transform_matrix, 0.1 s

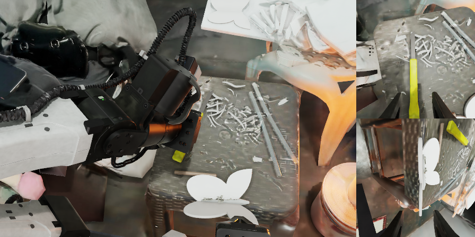R 62 -38 67, 64 6 -77, 76 5 64, 40. L 243 75 68, 56 -22 -80, -27 -96 8, 40. Camera -59 -22 582, 51 19 -84, 20 -98 -10
right matrix: -0.074 0.764 0.641 0.062 0.997 0.045 0.061 -0.038 0.018 0.643 -0.765 0.067; gripper: 0.040
left matrix: 0.784 -0.270 0.558 0.243 -0.173 -0.960 -0.220 0.075 0.595 0.076 -0.800 0.068; gripper: 0.040

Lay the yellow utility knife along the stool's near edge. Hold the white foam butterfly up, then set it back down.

right matrix: -0.075 0.735 0.674 0.065 0.997 0.044 0.062 -0.038 0.016 0.676 -0.737 0.072
left matrix: 0.784 -0.271 0.558 0.244 -0.174 -0.960 -0.221 0.075 0.596 0.076 -0.800 0.069
